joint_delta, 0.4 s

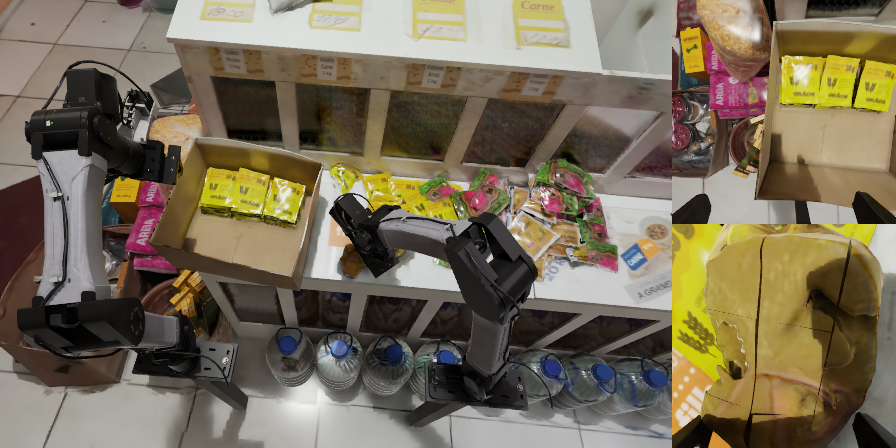R joints 47 107 67 -36 22 96, 297 -76 33, 40 -10 -91, -73 -63 -26, 92. L joints 12 76 99 -84 6 12, 271 356 319, 48 1 -87, -1 -100 -2, 92. Camera -184 -9 919, 52 2 -85, 8 -100 2

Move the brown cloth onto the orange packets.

R493499488524486491497
